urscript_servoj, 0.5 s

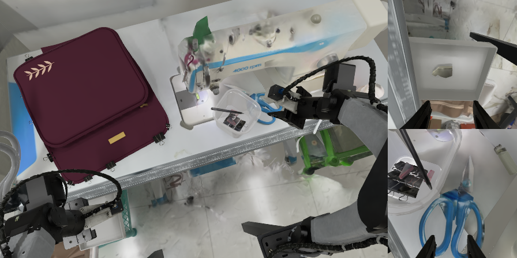R joints -26 102 57 -29 -40 -78, 359 -306 46, 48 48 -74, 80 -58 15, 39. L joints 6 81 42 -51 0 91, 204 272 25, -1 1 -100, -100 -8 1, 54. Camera 143 -10 751, 30 -7 -95, -29 -96 -1
servoj([-0.4529, 1.7739, 0.9915, -0.5007, -0.6914, -1.3573]) # right
rq_move(149) # right
servoj([0.1029, 1.4084, 0.7323, -0.8977, -0.0077, 1.5877]) # left
rq_move(108) # left

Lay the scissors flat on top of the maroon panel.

servoj([-0.4791, 1.8038, 0.9441, -0.3895, -0.7312, -1.0814]) # right
rq_move(146) # right
